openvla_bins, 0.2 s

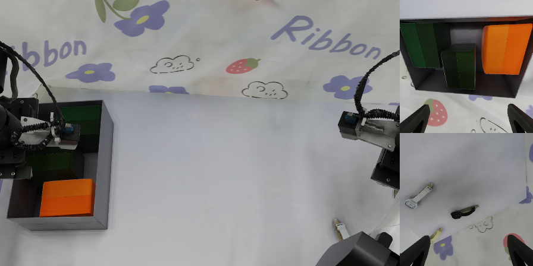R 345 45 657, 11 31 95, 45 -87 23, 93. L -312 28 666, -2 33 94, 4 94 -33, 93. Camera 826, 0 -44 -90

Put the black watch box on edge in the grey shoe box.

128 128 128 128 128 128 255 128 128 128 128 128 128 255
